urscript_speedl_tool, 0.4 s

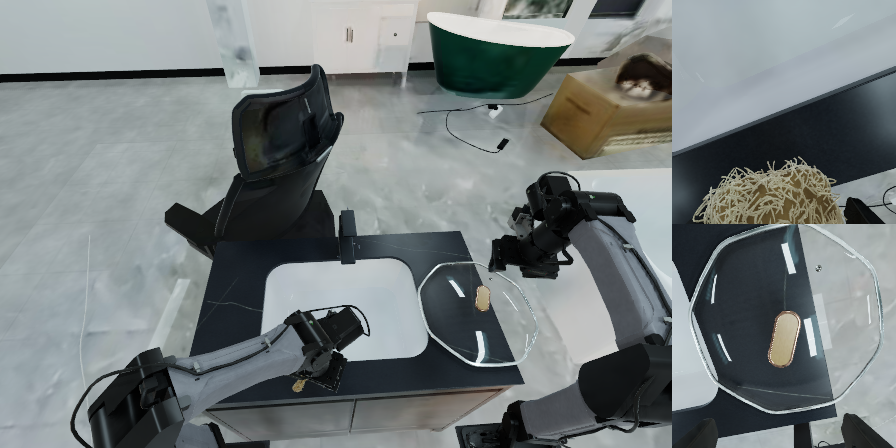R 386 587 382, -2 98 19, 98 5 -18, 73. L -43 749 217, 1 99 10, 94 3 -33, 68. Camera 808, 0 75 66, 100 0 0

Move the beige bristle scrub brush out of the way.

speedl(in_tool([0.000, -0.004, 0.172, -0.08, -0.31, 0.26]), a=5) # right
rq_move(72) # right
speedl(in_tool([-0.029, 0.058, 0.076, 0.05, 0.06, -0.20]), a=5) # left
rq_move(78) # left
